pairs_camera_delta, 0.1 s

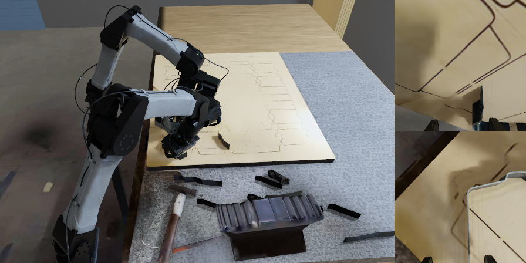R -78 64 992, -38 49 78, 67 -44 60, 44. L -79 -23 1073, -29 81 51, 68 55 -48, 43. Camera 759, 0 -75 -67

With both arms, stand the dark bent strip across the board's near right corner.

R: position x=+21 y=-35 z=-41 rotation rx=+3.5 ry=+0.7 rz=-1.3 grip=+1 | L: position x=+19 y=-34 z=-32 rotation rx=-3.0 ry=+1.2 rz=-3.6 grip=+1
